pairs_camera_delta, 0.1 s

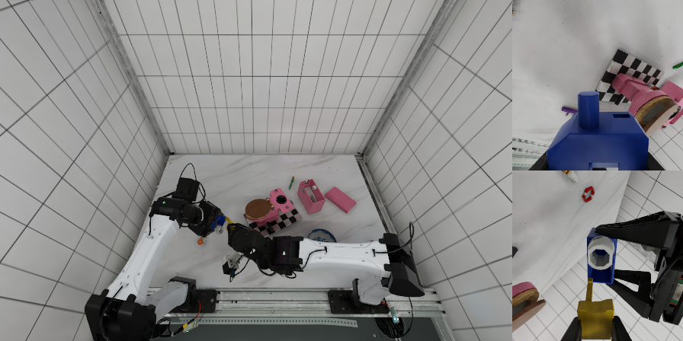R -76 192 690, -56 -21 80, -68 -44 -59, 25. L -145 185 754, 43 35 83, 47 -88 12, 60. Camera 882, 0 -64 -76

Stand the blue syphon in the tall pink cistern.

R: position x=+0 y=+6 z=-8 rotation rx=-0.4 ry=-0.8 rz=-0.1 grip=-25 | L: position x=+13 y=+8 z=-13 rotation rx=-1.3 ry=+5.0 rz=+0.3 grip=-41
